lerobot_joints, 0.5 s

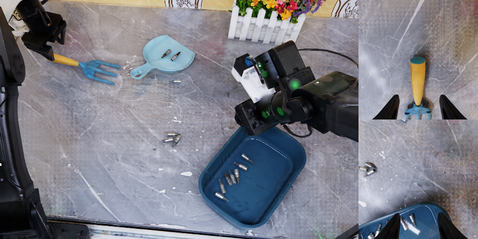R joints 34 79 52 -33 -1 -1, 277 -116 128, 41 28 -87, 58 -82 1, 49. L joints 12 141 126 -70 3 -64, 492 403 59, 11 -3 -99, 97 -23 11, 55. Camera -118 -4 726, 52 5 -85, 9 -100 -1
{"right_j1.pos": 34.1, "right_j2.pos": 79.0, "right_j3.pos": 52.0, "right_j4.pos": -33.5, "right_j5.pos": -0.9, "right_j6.pos": -1.4, "right_grip.pos": 52, "left_j1.pos": 11.9, "left_j2.pos": 141.0, "left_j3.pos": 126.4, "left_j4.pos": -69.5, "left_j5.pos": 3.3, "left_j6.pos": -64.2, "left_grip.pos": 60}

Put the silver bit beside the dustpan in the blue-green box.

{"right_j1.pos": 41.2, "right_j2.pos": 97.8, "right_j3.pos": 63.9, "right_j4.pos": -27.4, "right_j5.pos": 10.3, "right_j6.pos": 16.5, "right_grip.pos": 54, "left_j1.pos": 11.9, "left_j2.pos": 141.0, "left_j3.pos": 126.4, "left_j4.pos": -69.5, "left_j5.pos": 3.3, "left_j6.pos": -64.2, "left_grip.pos": 61}
